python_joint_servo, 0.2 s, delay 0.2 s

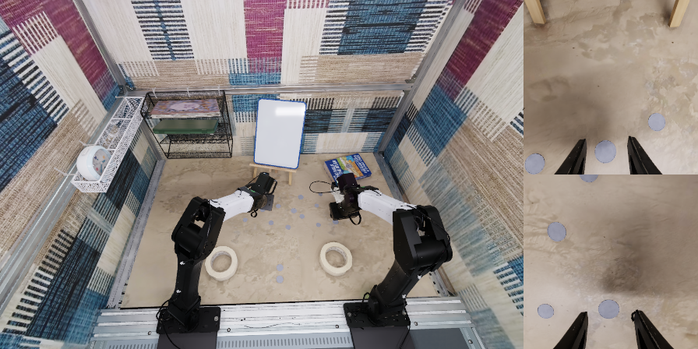R joints 9 100 61 -34 0 0, 357 -253 42, 27 4 -96, 15 -99 0, 40. L joints -34 119 80 -19 -9 -16, 433 49 45, 51 -16 -84, -27 -96 2, 39. Camera -120 55 908, 63 0 -78, -3 -100 -2
right.servo_j([0.150, 1.740, 1.060, -0.599, 0.004, 0.002])
right.gripper.move(0.040)
left.servo_j([-0.591, 2.070, 1.393, -0.325, -0.162, -0.277])
left.gripper.move(0.039)

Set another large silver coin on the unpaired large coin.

right.servo_j([0.147, 1.740, 1.050, -0.595, 0.001, -0.001])
right.gripper.move(0.039)
left.servo_j([-0.590, 2.089, 1.396, -0.312, -0.153, -0.275])
left.gripper.move(0.040)
